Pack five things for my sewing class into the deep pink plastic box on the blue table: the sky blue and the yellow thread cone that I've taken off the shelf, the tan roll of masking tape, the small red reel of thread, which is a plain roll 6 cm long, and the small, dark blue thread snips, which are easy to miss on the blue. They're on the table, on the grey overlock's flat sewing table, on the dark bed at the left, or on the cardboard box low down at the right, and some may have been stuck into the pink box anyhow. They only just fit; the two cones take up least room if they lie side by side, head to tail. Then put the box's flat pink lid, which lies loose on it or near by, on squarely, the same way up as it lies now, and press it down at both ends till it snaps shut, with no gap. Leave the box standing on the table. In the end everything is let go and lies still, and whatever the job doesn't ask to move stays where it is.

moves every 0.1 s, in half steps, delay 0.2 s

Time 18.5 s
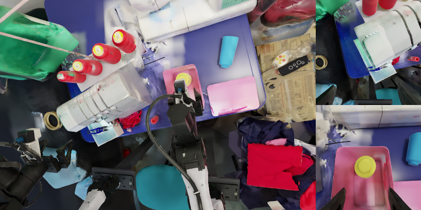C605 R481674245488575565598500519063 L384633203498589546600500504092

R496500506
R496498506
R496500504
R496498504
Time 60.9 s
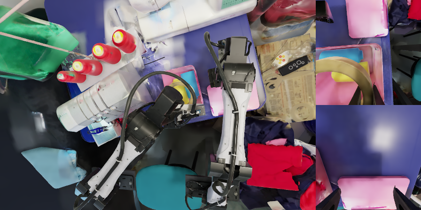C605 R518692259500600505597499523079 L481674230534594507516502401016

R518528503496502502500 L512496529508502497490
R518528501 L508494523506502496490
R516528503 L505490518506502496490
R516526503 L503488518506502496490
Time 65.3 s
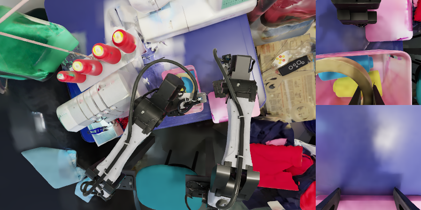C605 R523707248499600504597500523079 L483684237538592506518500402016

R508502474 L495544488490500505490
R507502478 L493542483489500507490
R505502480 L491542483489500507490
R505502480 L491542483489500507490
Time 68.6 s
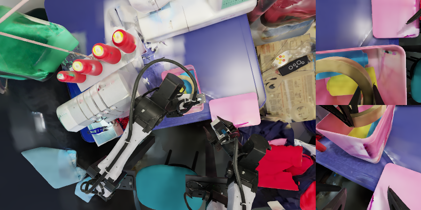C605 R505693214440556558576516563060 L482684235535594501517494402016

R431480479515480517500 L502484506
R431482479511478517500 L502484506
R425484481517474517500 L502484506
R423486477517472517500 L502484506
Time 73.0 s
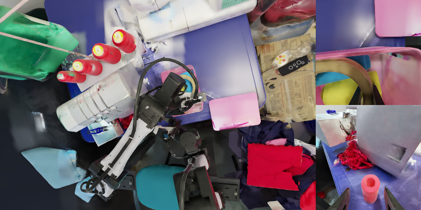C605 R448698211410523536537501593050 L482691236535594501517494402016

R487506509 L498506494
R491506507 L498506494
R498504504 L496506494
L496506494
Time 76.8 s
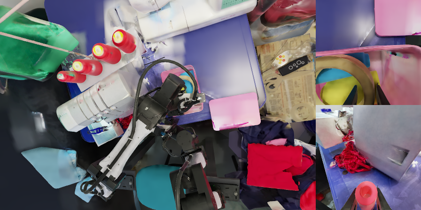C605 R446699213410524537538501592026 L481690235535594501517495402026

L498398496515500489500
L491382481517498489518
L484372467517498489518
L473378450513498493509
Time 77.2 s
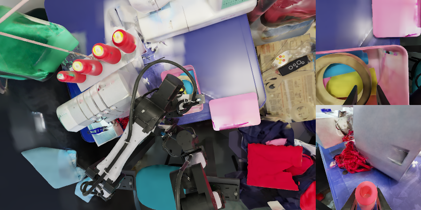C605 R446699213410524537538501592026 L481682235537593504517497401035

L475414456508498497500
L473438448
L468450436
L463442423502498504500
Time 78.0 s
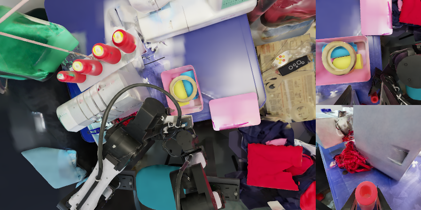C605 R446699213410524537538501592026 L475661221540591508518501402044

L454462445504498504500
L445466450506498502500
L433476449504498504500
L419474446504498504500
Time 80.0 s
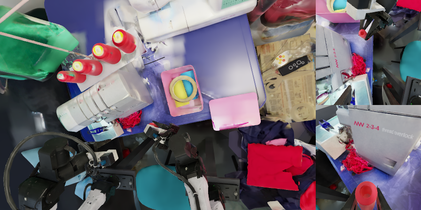C605 R449684210419546537547513587026 L422650196545588518527506404044

R530430524503510480500 L436518468515506491500
R538432531498510476500 L436522474517506491500
R532440532501508482500 L451520479515506493500
R541434545501508480500 L455522481514506495500
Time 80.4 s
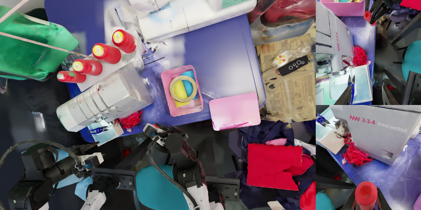C605 R453680209428561533552516584026 L409653192547585524532509406044

R553440544492508475500 L453526483512506495500
R560438560488510471500 L457536487511504493500
R560444568486508471500 L470544492509506491500
R542462553495504480500 L490536493507508492500
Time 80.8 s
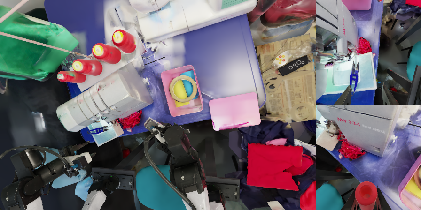C605 R461672214441576528560518578026 L397657191549582531536513408044

R540468559495504480500 L492530497508506495500
R544470559488504473500 L490528497508504495500
R536474559493504480500 L494526496506502496500
R536482567498504476500 L498522496504504496500
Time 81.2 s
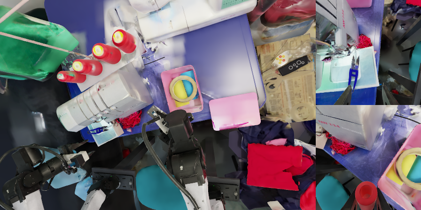C605 R468667222454586520566519573026 L394662191552579532536513408044

R539488569492504467500 L500518496504504496500
R532490560496502474500 L500516496
R534502562498504472500 L502512494
R532504558498504472500 L504508494
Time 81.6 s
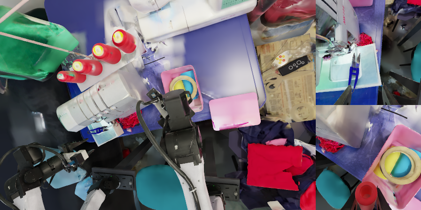C605 R471666232467593515570514570026 L393664192553579532536514408044

R530506564500502472500 L505508492
R523508542499502480500 L505508492
R522508532501500482500 L505510492
R518504527501500482500 L502506494
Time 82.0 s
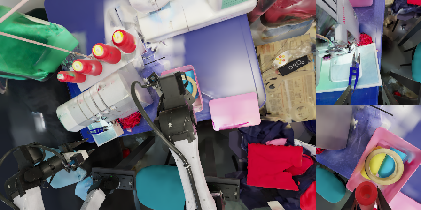C605 R475668240480597512573507568026 L393664192553578532535514408044

R516506529501500482500
R514510525501500484500
R509508519501500486500
R507504515501498488500
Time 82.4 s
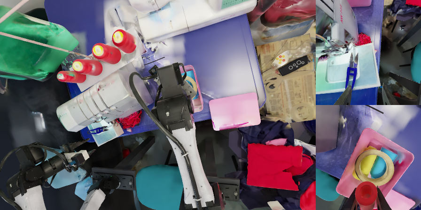C605 R476669244486598512574502567026 L393665191554578532535514407044

R507504515501498490500
R507506517499500490500
R507506513499500492500
R503504508500500494500
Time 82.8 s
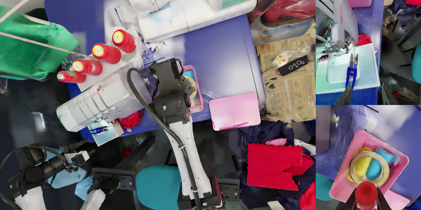C605 R477671247492599512574498568026 L393665191554578533535515407044

R504498502
R502494500
R502494500
R502496500
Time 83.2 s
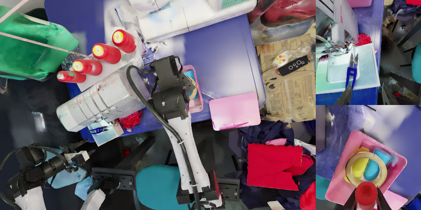C605 R478672248495599511574496568026 L393665191554578533535515407044

hold
hold
hold
hold
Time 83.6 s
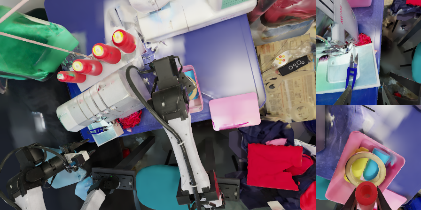C605 R478671249495599512574495567026 L393665191554578533535515407044

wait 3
R499512490502502500500 L495510510
R497524482504504502500 L493520520
R500532474500506500500 L491528521
R502514476500504500500 L493534522494502496500
R501506488500504500500 L492536524494502496500
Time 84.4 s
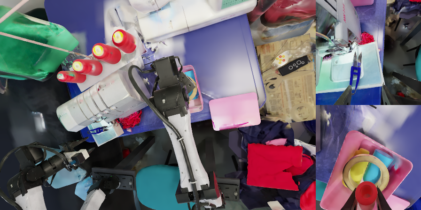C605 R477678248496599510574496567026 L392666193552578535534518408044

R501510492498502500500 L492534524494502496500
R500504494 L499524514494500496500
R500516496 L501520512494502496500
R500524496 L501520512494502496500
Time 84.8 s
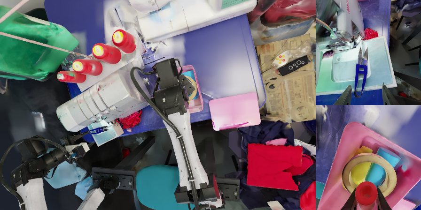C605 R477681246497600508575497566026 L389671197553578535535518408044

R501530492496502500500 L501522514494502496500
R503520492 L503516510
R500520494 L505512508
R500524494 L505512508
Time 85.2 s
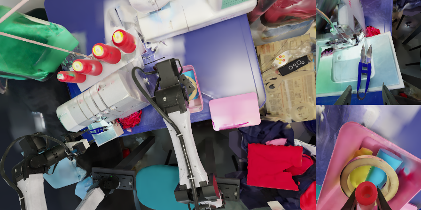C605 R477684247497600508575497566026 L388674199553578534535517408044

R500530494 L503514508
R501530492 L503514510
R502530494 L503514510
R503524492 L505512508
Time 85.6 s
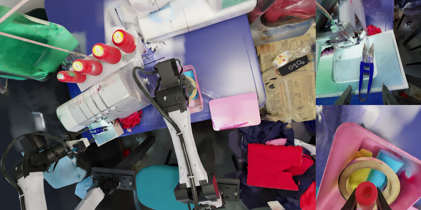C605 R477686247496600509575497566026 L387675200553578534534517408044

R503520492 L506510504
R503516492 L506510502
R503516492 L506510502
R503514492 L506510502
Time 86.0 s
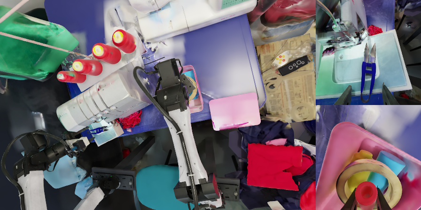C605 R477687247496600509575497566026 L387675201553577535535517408044

R503514492 L506510502
R500510494 L504510502
R500506496 L500510500
L498510500
L496510498496500504500
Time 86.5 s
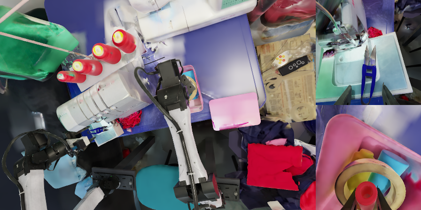C605 R477689246497600507575498566026 L389675201555576534535516408044

L496510498496500504500
L496510498496500504500
R500498500500500500514 L496510498496500504495
R500498500500500500512 L496510496496502504495
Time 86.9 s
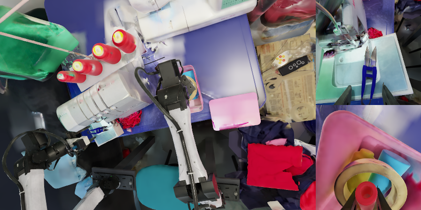C605 R478689246497600507576498566026 L389675201556576534535516408044

R500498500500500500506 L494508496496502504493
L494508496496500504493
L494508496496500506493
L494506498498500504493
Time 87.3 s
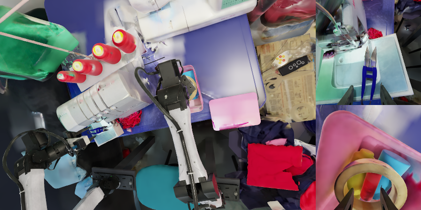C605 R478689246497600507576498565038 L389675201556575534535515408035

L494506498498500504493
L494506496498500504493
L494504498498500504493
L494504498498500504493
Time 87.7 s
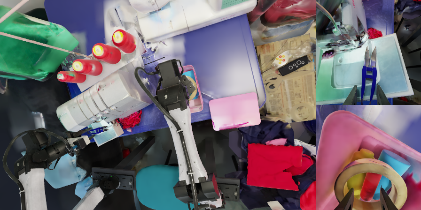C605 R478689246497600507576498565038 L389675201556576534535515408025

L496504498498500504493
L496504498498500504493
L496504498498500504495
L496504498498500504495
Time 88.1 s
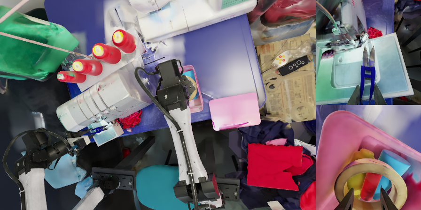C605 R478689246497600507576498565038 L389675201556576533535515408020

L496504498498500504506
L496504498
L496504498
L496504498
L496504498
L496504498
L496504498
L496504498
L496504498
R500468502502500500500 L496504498
R500438502506500500500 L496504498
R497434508508500503500 L496504498
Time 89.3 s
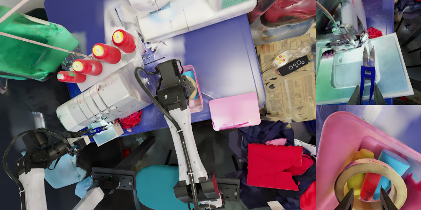C605 R478688246497600506576498566038 L389675201556576533535515408020

R505420488518502497506 L496480476
R514404469529504492506 L497456456
R526408442531508482500 L514440447495496510500
R532418436534510478500 L529424460503494518500
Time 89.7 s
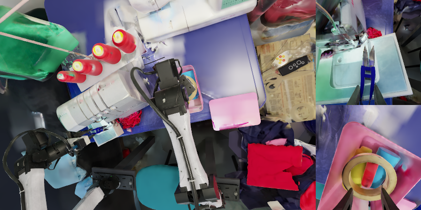C605 R478679244498599511576494565043 L390675197556578529535509407020

R538448436528512476500 L538420473505490516500
R540480437522514473500 L557430488503482514500
R541496435522514471500 L570444501499476512500
R541498431524512470500 L580448507497470510500
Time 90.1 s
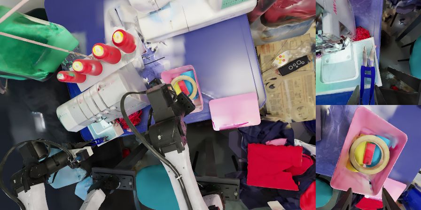C605 R481668234508596526576477560043 L395667191547584527533511406020

R533492452520510477500 L554460504498468502500
R535498452521510479500 L549464511496462500500
R536510446524510478500 L559462520498458500500
R539520426524508474500 L574458525498456498500
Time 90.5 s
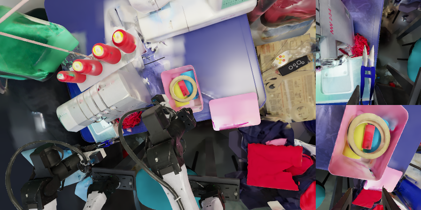C605 R484669226519593533575465556043 L405664192539588528538513408020

R543522431530508474500 L574458529498450498500
R546526437532510474500 L572462535498448496500
R550530437532510474500 L570472539496448496500
R541516459523508480500 L544476527498458494500
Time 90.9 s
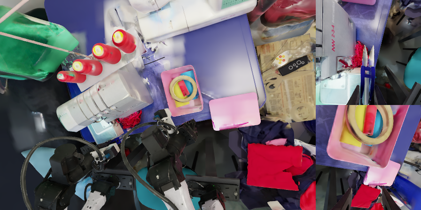C605 R488675213530585544570449550043 L420662196530590531551512415020

R542518469525510480500 L544472531502460494500
R544526475529510480500 L553466540506460494500
R551540463530510474500 L571466549506460494500
R542524473523508480500 L548470535505466492500
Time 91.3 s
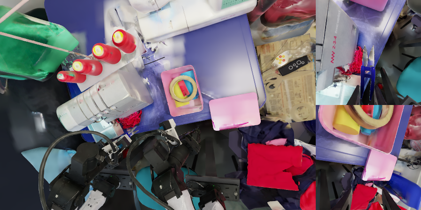C605 R493681207538576552566438543043 L430662201522592533564512424020

R541520481523510480500 L543468539509466491500
R543520489527512480500 L551462548511464491500
R549532483530512476500 L568462557513464491500
R541522487523510480500 L547468541509470491500
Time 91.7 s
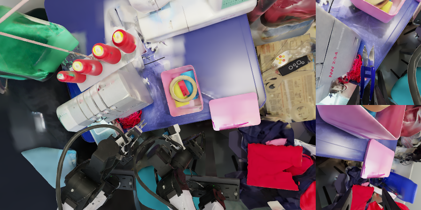C605 R497687203546567557561429534043 L439662207516592536574513434020

R541524489520510475500 L545468543511468489500
R541524493524510476500 L553466550513466489500
R547534491524512470500 L566468559513466489500
R541520491518510475500 L545474541511472489500
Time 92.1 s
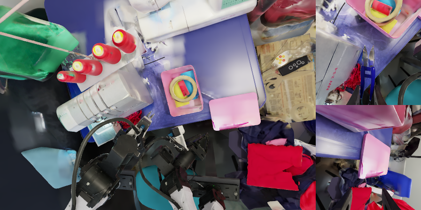C605 R501691202553559561557422526043 L447662213512591540581514443020

R541516493520508475500 L543476543511470489500
R540518497526506476500 L551474550515470487500
R551530491524506468500 L566478559515466487500
R545516489516506471500 L543482541511474489500
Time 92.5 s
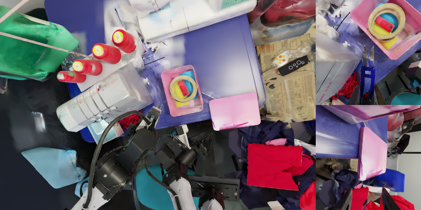C605 R505697202561548563550415516043 L455662220507589544588516455020

R551506493516504473500 L541484543511472489500
R554502502520504475500 L547486549515470487500
R568506497510504467500 L554492554515468487500
R563504486499502462500 L539494539511474491500
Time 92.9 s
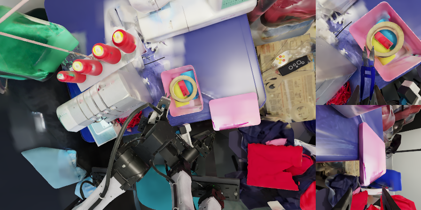C605 R508702203565536567546411504043 L464664228503587549593516467020

R548496479488502463500 L532490536511476489500
R534494478484502469500 L526484532513478489500
R525492484491502479500 L526486530511480489500
R521492487497502486500 L522490526509484491500
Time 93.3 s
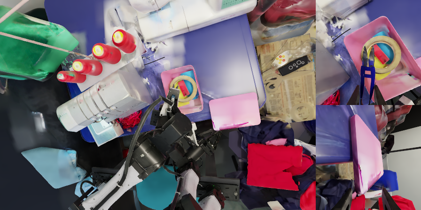C605 R514704204568528568537407501043 L472668235498585553597515480020

R521492487499504488500 L519486521509486491500
R521494483497504488500 L515482517509488493500
R517494487499504490500 L517480515509490493500
R511496493 L515480515507490492500
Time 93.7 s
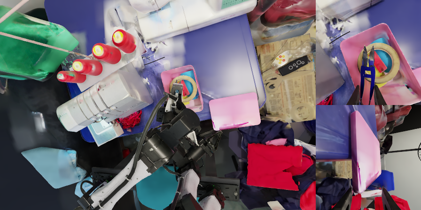C605 R515704203569526568534406502043 L474671238496584555598514486020

R506498496 L513484515507490492500
L511484515507490492500
L509482511504492494500
L508478507504496494500
